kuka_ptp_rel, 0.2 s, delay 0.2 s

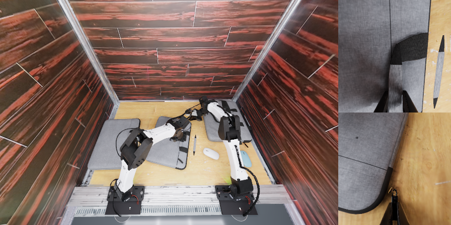R joints 10 151 130 -60 -34 -83, 511 -127 16, 4 58 -82, 99 6 9, 9. L joints -45 119 85 -38 5 -32, 316 -27 44, 16 -28 -94, -26 -94 24, 18. Camera -46 59 801, 63 0 -78, -1 -100 -1

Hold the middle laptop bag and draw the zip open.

R: PTP_REL {A1 -0.06, A2 0.11, A3 0.14, A4 -0.15, A5 -0.21, A6 -0.08}
R: GRIP(0.0)
L: PTP_REL {A1 -0.05, A2 -0.08, A3 -0.13, A4 0.00, A5 -0.06, A6 -0.13}
L: GRIP(0.0)
